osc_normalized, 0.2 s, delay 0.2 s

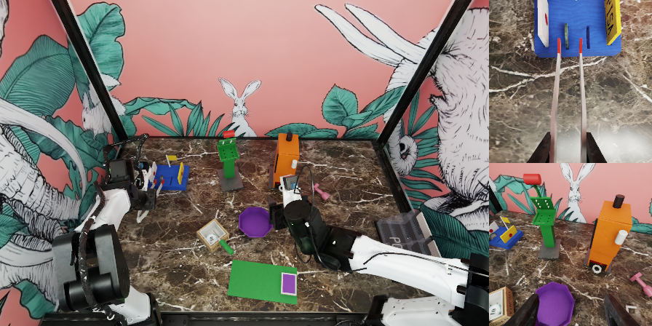R 292 -48 229, 89 25 -37, 27 -96 -1, 65. L 356 371 107, 48 -3 -88, -5 -100 1, 32. Camera -129 65 887, 64 -1 -77, 0 -100 2

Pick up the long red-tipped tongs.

[-0.002, -0.001, 0.000, 0.000, 0.000, 0.000, -0.38, 0.000, -0.006, 0.000, 0.003, 0.002, 0.003, 0.37]
